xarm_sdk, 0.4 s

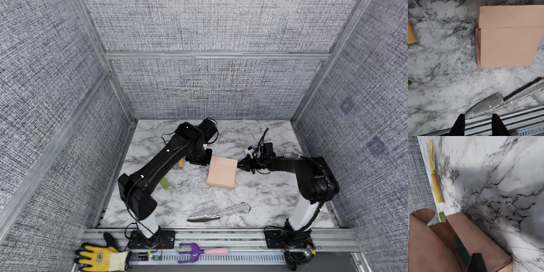R 348 -111 48, 20 83 -52, -15 -50 -85, 0. L 261 81 225, 14 -14 -98, -23 -97 10, 26. Camera -124 72 881, 64 0 -77, 0 -100 0
right.set_servo_cartesian([348.0, -111.1, 48.5, -121.5, 1.4, -14.5])
right.set_gripper_position(0)
left.set_servo_cartesian([261.0, 80.7, 225.5, 173.9, -9.6, -12.3])
left.set_gripper_position(238)

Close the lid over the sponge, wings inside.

right.set_servo_cartesian([351.6, -115.8, 24.0, -126.3, 1.3, -11.2])
left.set_servo_cartesian([260.7, 80.8, 225.3, 173.9, -9.6, -12.3])
left.set_gripper_position(242)
